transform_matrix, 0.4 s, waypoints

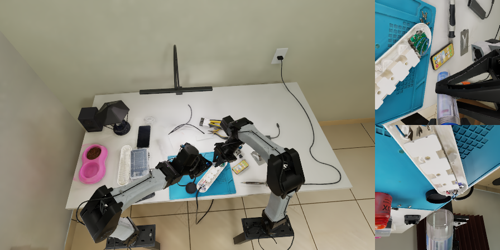R 260 -96 126, -30 51 -80, -90 -44 5, 16. L 245 -60 155, 30 -72 -63, 19 -60 78, 21. Camera -101 33 987, 56 -1 -83, -6 -100 -3
right matrix: 0.330 -0.895 -0.299 0.260 -0.735 -0.442 0.514 -0.096 -0.593 0.050 -0.804 0.126; gripper: 0.016
left matrix: 0.934 0.192 0.301 0.245 0.355 -0.600 -0.717 -0.060 0.043 0.776 -0.629 0.155; gripper: 0.021

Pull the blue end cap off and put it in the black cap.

right matrix: 0.530 -0.828 -0.181 0.238 -0.804 -0.559 0.204 -0.120 -0.270 0.038 -0.962 0.089; gripper: 0.000
left matrix: 0.918 -0.322 0.230 0.220 -0.095 -0.745 -0.661 -0.007 0.384 0.585 -0.714 0.139; gripper: 0.010
